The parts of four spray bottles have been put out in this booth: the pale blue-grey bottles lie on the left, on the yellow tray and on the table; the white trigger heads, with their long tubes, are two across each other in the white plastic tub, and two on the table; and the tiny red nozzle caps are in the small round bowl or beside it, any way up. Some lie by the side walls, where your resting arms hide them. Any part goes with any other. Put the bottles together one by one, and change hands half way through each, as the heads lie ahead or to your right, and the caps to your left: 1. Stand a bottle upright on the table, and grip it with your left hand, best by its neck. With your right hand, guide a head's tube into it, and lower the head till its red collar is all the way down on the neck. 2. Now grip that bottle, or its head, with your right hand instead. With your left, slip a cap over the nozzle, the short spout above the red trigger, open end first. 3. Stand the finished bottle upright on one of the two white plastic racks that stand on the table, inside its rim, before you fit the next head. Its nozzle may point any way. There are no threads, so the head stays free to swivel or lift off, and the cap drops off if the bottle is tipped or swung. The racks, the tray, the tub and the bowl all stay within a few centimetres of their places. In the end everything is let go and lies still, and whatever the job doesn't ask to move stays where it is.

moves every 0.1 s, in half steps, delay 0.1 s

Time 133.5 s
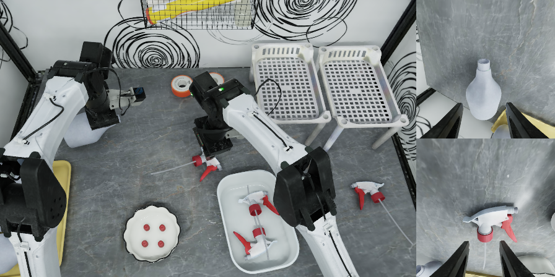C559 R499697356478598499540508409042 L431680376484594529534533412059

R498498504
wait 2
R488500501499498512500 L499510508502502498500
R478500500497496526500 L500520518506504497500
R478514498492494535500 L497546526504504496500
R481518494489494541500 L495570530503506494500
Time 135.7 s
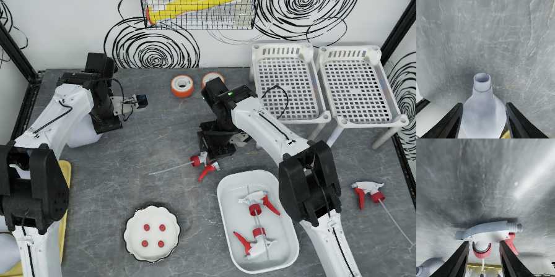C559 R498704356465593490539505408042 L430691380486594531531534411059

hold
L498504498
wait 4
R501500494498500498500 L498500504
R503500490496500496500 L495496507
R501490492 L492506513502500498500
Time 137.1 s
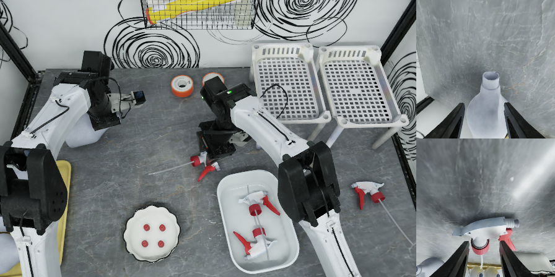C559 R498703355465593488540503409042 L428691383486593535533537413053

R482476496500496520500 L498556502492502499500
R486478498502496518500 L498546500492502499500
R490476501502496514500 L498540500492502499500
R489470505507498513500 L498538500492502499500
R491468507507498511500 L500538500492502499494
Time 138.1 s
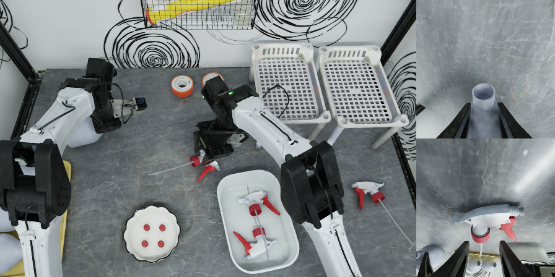C559 R495699354456589487543508410042 L428699383486594530532533411036

R502506502 L502494504502500500494
R500506500 L502494502502500500488
R500506500 L500494502502500500494
R500504500 L500494502502500500494
R500504500 L500488496498500500494
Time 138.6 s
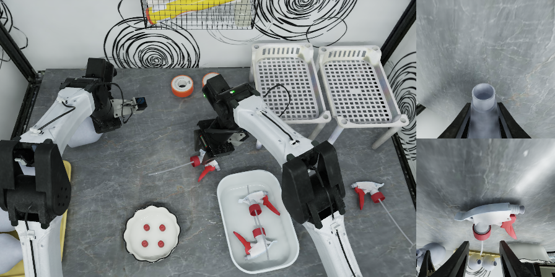C559 R495699354456589487542508410042 L428699383486594531532534411035

R500504500 L499482490496500500504
R500504500 L499458490
R500506498 L499444488
R500508498 L499444488
R502508498 L500448486
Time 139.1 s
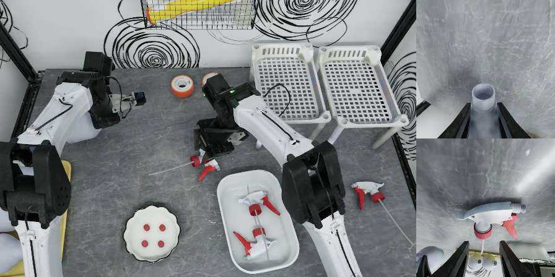C559 R495699354456589488542509410042 L428691385487594532532535412035

R502508498 L498458482494500501500
R502508498 L500460484
R500508498 L500466486
R502508498 L500474486
R500508498 L500482486
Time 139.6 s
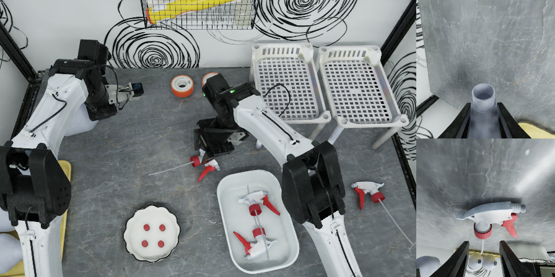C559 R495699354456589487542508410042 L428683385487594533532535412035

R500506498 L500486486496500502500
R500504498 L499488488
L499488490
L499488492
L499492494
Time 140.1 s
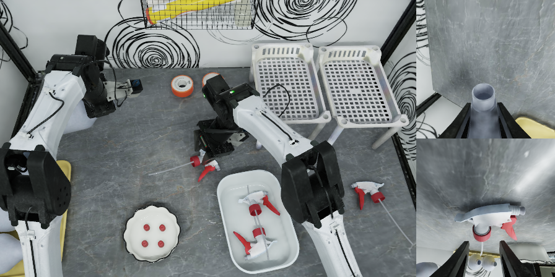C559 R495700354456589487543507410042 L428680385487593534532536412035

L499506488
L499510488494500501500
L499510488494500501500
L499510488494500501500
L499510490494500501500
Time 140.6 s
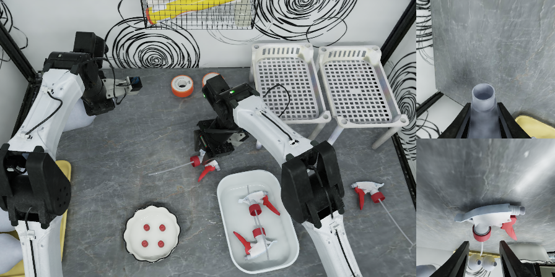C559 R495700354456589487543507410042 L428679385487593533532536412035

L499510492
L499508494
L498508496
L498506498
L498506498
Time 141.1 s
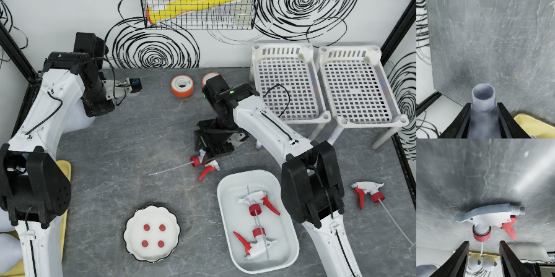C559 R495700354456589487543507410042 L428680384487594532532534412035

L498504500
hold
hold
hold
hold
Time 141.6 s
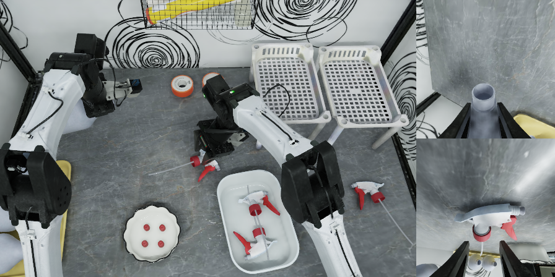C559 R495700354457589487542508410042 L428681384487594531532534411035

hold
R498504502
R494508503502502500500
R488520501
R484534500
R480544496
R479554490
R481548490
R485540492498500498500
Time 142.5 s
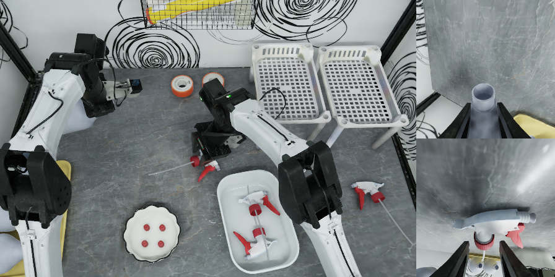C559 R493705354456589488542508410042 L428681384487594531532534411035

R490526497
R494520497
R496514500
R496510500
R496510500500500500494
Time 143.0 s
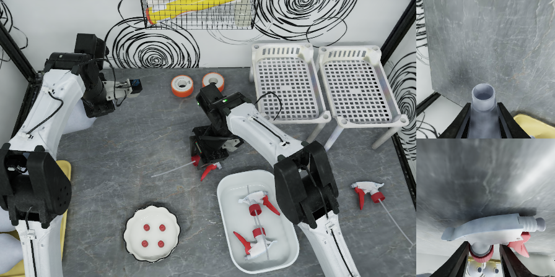C559 R492707353457590488542507409042 L428681384487594531532534411035

R494510499500500500494
R496510498500500500488
R496508498500500500488
R498506498500500500488
R500506496500498500488
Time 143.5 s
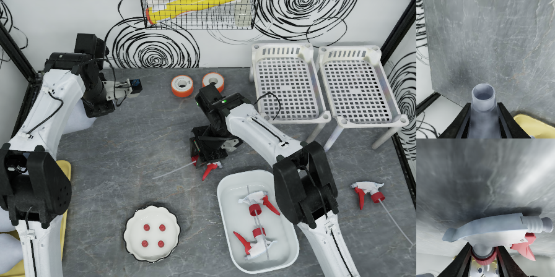C559 R491707354457589488541508409032 L428681384487594531532534411035

R501506494498498500494
R503506494498498500494
R505496489496500498494
R510486483493500495504
R512454485492500497500
R512422485494498497500
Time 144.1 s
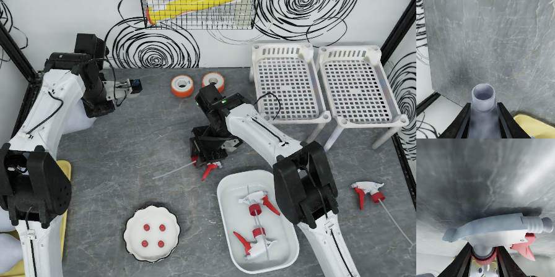C559 R492707353457590487541507409032 L428681384487594531532534411035

R509392493
R504376504504500502500
R506396503
R511432495498500500500
R515464490494500497500
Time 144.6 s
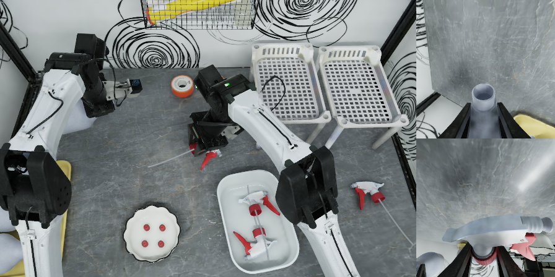C559 R491689355456589490541510409032 L428681384487594531532534411035

R513484489494498497500
R513490491494498497500
R508488497
R508482501
R508480501
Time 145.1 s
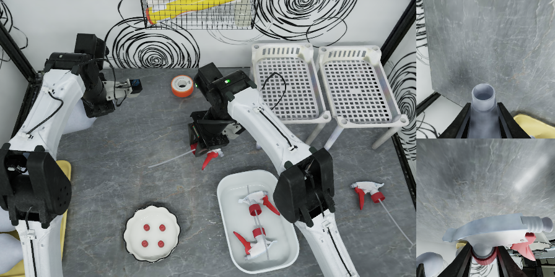C559 R492689354458590487542506409032 L428681384487594531532534411035

R504482500
R502486500
R502490502
R500492502
R500492504
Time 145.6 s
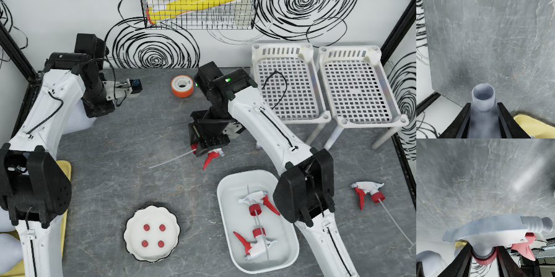C559 R492688353458590487543507410032 L428681384487594531532534411035

R500496502
hold
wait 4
R495492509513492506500 L524498499502504486500
R490484517525482509500 L547496497501510472500
R484456520548464518500 L590486490502518448500
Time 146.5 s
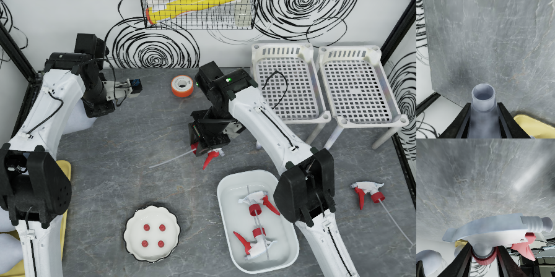C559 R492690353458590486545507411032 L430681384490595531532533411035

R475420527570450526500 L625474484504526426500
R473390527589436532500 L656458473507534406500
R466374532602426538500 L677432468510538390500
R462380532608420538500 L681412452515538385500
R458386530608418538500 L678404438517538383500
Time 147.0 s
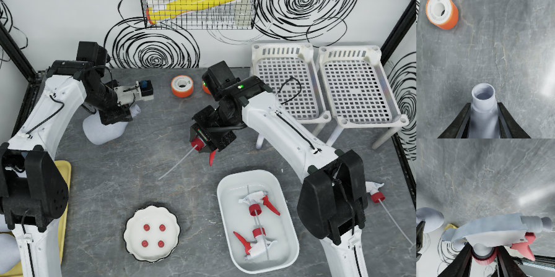C559 R492677353446584504567546442032 L452682378540588526529514405035

R459390526610416539500 L662406406515538389500
R462386520612414541500 L646402388516536391500
R475380503614412541500 L624402379518534397500
R491372491614414543500 L610398382519532404500
R510370467614412543500 L597400392520530412500
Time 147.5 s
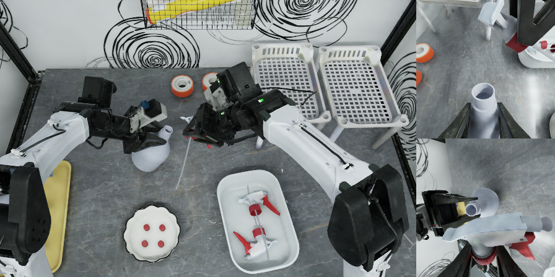C559 R490663351423563512564575519032 L477677353587548514517498401035

R520368446616412543500 L584408395519528420500
R528374431614410543500 L567418407516526433500
R531380423612410543500 L551426419516524443500
R533384423608414542500 L537438444517520458500
R537396418602418542500 L525454455518516468500
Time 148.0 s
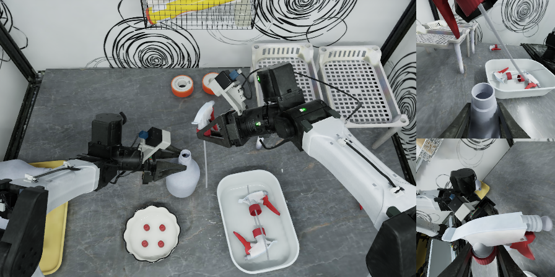C559 R499645341408539499522553582032 L488674338598518506507495400035

R533410425587428536500 L514476469515512478500
R526412434575438533500 L507502477510510485500
R515422453559454527500 L504516480505510491500
R508450467540466521500 L502516480503508494500
R502484478517478512500 L502504478503508494500
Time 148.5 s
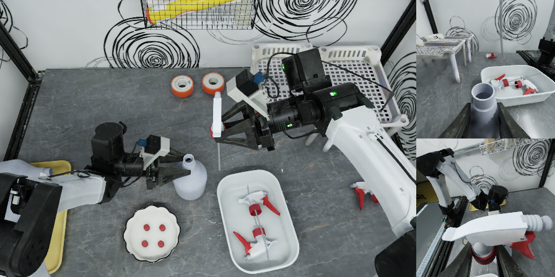C559 R504631333406530485490517598032 L489675337599512505506498400035

R499498488505486509500 L502498478503508494500
R499496494501492506500 L502496478502508496500
R498490496501494506500 L502498478500508496500
R496488500501496508500 L502498478500508496500
R496488500501496508500 L502498478500508496500
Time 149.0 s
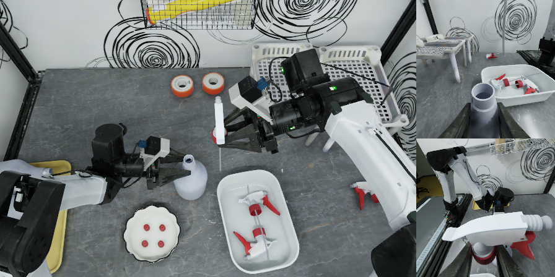C559 R504632331406529481485515598032 L489675336599511505505499400035

R496490502501498506500 L502498482500508496500
R498494504 L501496488
R498496504 L501496494
R498498504
hold
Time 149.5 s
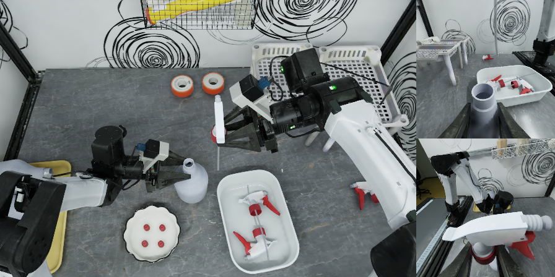C559 R504631331406526480483514598032 L490675334600509501501499400035

hold
hold
hold
hold
L500502502
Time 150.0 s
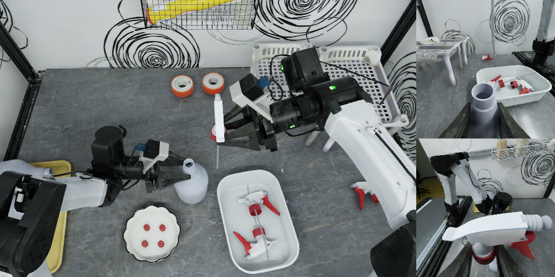C559 R503631331406526480484513598032 L490675334600509501501499400035

L500504502502498500500
L500510502
L500516502
L500514502
L500514504
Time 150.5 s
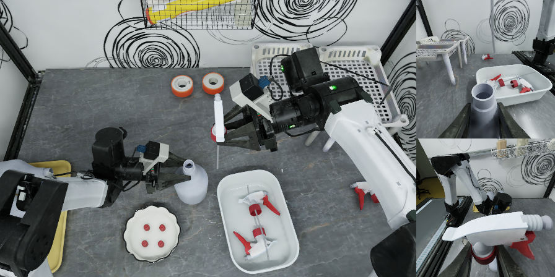C559 R503631331406526480484514598032 L490677334600509501501499400035

L502512504
L500514504
L500516504
L500518504
L500518504
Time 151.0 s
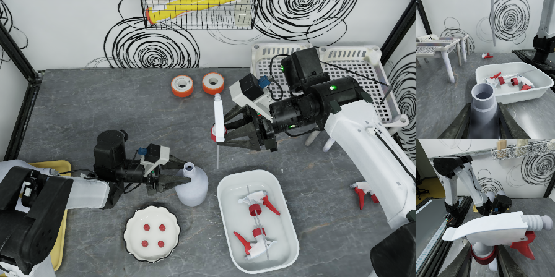C559 R503631331406526480484514598032 L490679334600509501501500400035

L500520504
L500524504498498502500
L500524504496498504500
L500526504494496503500
L500500500500500500500
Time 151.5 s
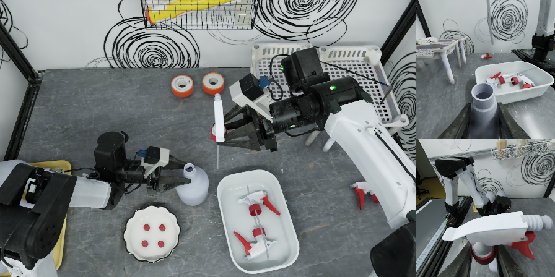C559 R503631331406526480484514598032 L490679334600507500500503400035

hold
hold
hold
R489498507
R476496515500504500500
R449494524
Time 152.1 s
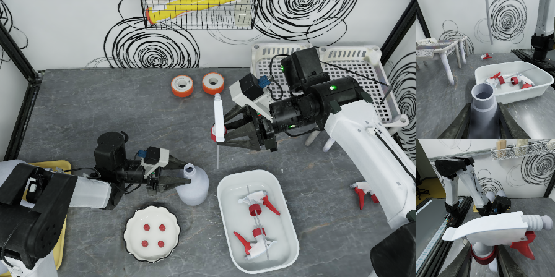C559 R503630332405526481484514598032 L490679333600507499499503400035

R427494526
R433498523
R441504527500502498500
R448504530
R450500529506502501500
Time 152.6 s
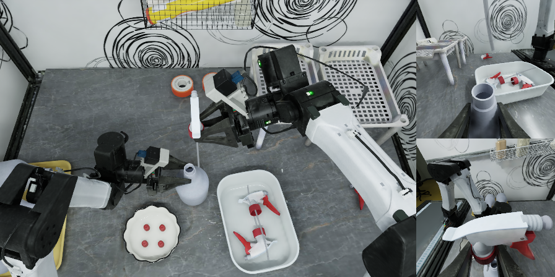C559 R491631334406527480484516597032 L490679333600507499499503400035

R462506518506502503500
R474510515508502503500
R484512514506502503500
R491522511
R491526509
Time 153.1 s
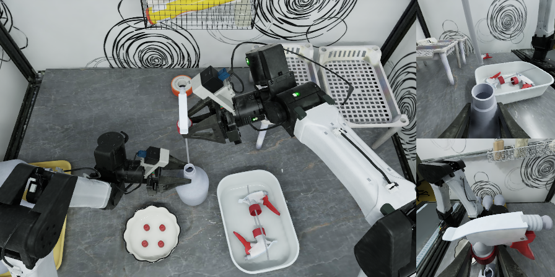C559 R487632336405526480484514598032 L490679333600507499499503400035

R493530507
R493526505
R493524505502500498500
R493520505
R493516505
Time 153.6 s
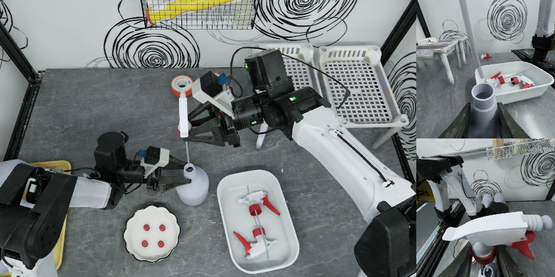C559 R487635336405526480484515598032 L490679333600507500499503400035

R493516505
R493516505
R493516505
R493516505
R496514504
R496510504
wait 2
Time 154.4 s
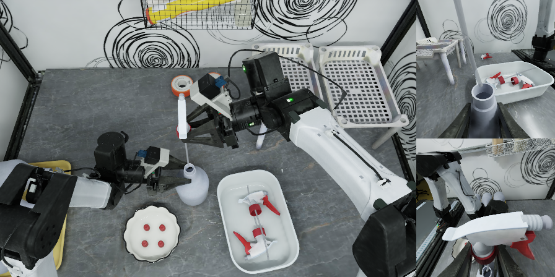C559 R487637336406527481484514598032 L490679333600507500500503400035

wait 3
R500500498
R502500496
R503504494500500498500
R503506490
R503506490
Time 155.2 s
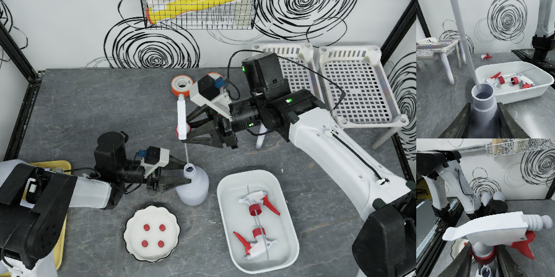C559 R486638336406527481484514598032 L490679333600507500500503400035

R503506488500500496500
R503504490
R503504490
R505518491
R505526491
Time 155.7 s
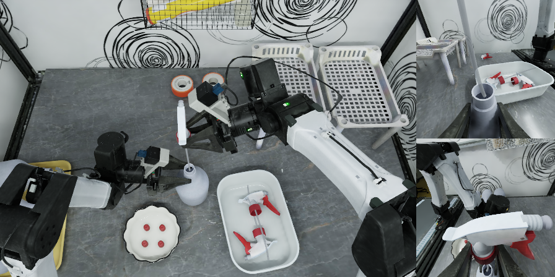C559 R487644335407529480484517597032 L490679333600507500500503400035

R505546491508500503500
R503560490512500503500
R503566488526498505500
R502562486536498506500
R502554486543498507500
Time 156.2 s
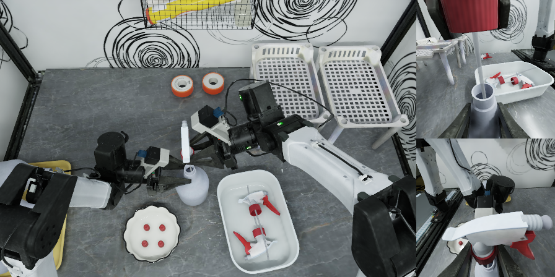C559 R488661332407531481484513598032 L490679333600507500499503400035

R501542492549498510500
R498524500543498511500
R497514506535498510500
R495506507525500509500
R497512506516500504500
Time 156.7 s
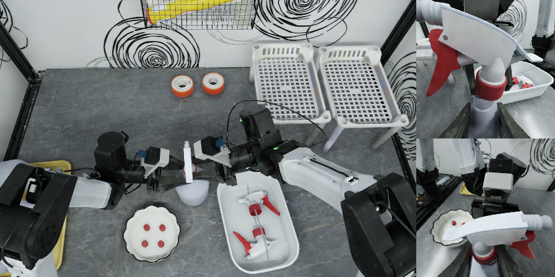C559 R488670331406531486482493598032 L490679333600507499499503400035

R499512506508502501500
R499514506
R502514502
R502512502
R502512500
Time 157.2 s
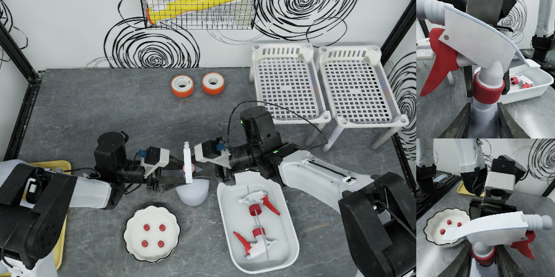C559 R488671331406530487483488598032 L490679333600507499499503400035

R502512500
R502512500
R502512500
R502512500
R502512500
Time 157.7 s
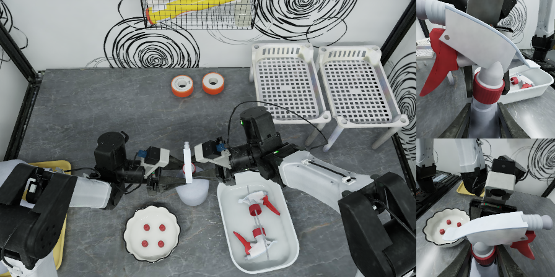C559 R488671331406530487483487598032 L490679333600507499499503400034

R502510500
R502510500
R502510500
R502510500
R502510498
R502508498
R502508498
R502508498
R502508498
R499502508
R496498516
R496498522496500498500
R497498526494500497500
R499500524492502497500
R500496520494502499500
R500492518494502499500
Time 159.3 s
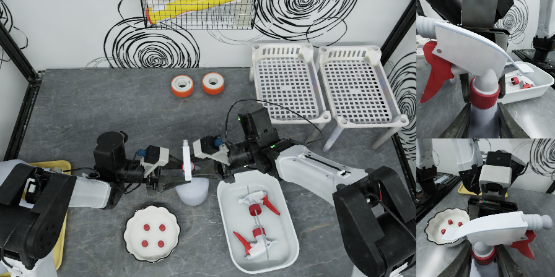C559 R487672333406531484481495598032 L490679334600507500500502400034

R498492518494502499500
R498492518492502501500
R498492516492504501500
R498490518492504501500
R496486516494502501500
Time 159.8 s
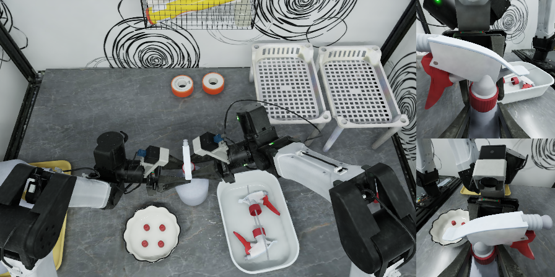C559 R488674333407531481481504598032 L490679334600507500500502400034

R496482516496502502500
R496484516494502501500
R498486514494502503500
R499488512494502503500
R497492508496502504500
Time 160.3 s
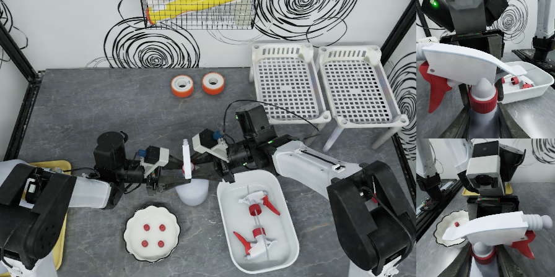C559 R488674333407530479482511598032 L490679334600507500500502400034

R498496504496502502500
R498500502
R500502500
R502504500
R502504498
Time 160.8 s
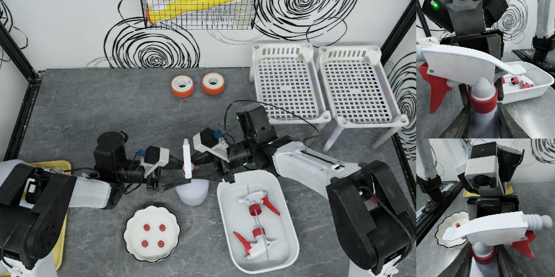C559 R488674333406528479482512598032 L490679334600507500500502400034

hold
hold
hold
hold
R500502500498502498514
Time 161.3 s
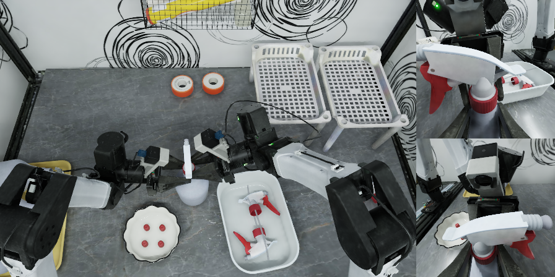C559 R488674333406527479482511598032 L490679334600507500500502400034

R500500500498500500510
R500500502500500498506
R499502506
R505498509502504496500
R511496511500508498500
